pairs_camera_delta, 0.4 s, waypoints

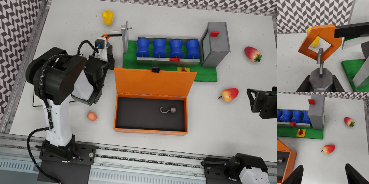R 357 -2 574, -6 -45 89, 100 -5 4, 70. L -134 -189 849, 15 -85 51, 99 15 -4, 31. Camera 799, 1 -33 -94

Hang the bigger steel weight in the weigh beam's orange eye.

R: position x=+0 y=+0 z=+0 grip=+1 | L: position x=+1 y=+2 z=+3 rotation rx=-1.0 ry=+0.1 rz=+0.5 grip=-31
